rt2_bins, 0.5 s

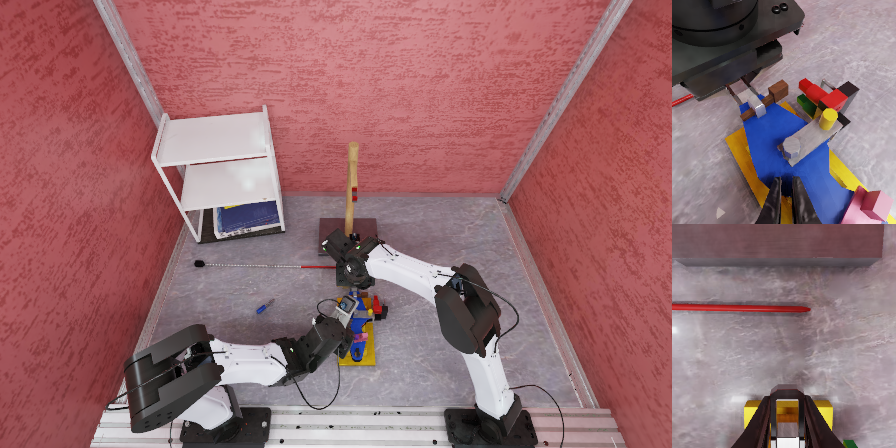R 357 3 65, 33 -1 -94, 1 -100 1, 24. L 227 24 78, 69 -49 -54, -58 -81 -1, 8. Camera -116 57 901, 63 0 -77, 1 -100 1

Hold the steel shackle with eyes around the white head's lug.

0 128 127 128 127 128 128 217 128 126 137 124 128 128 233
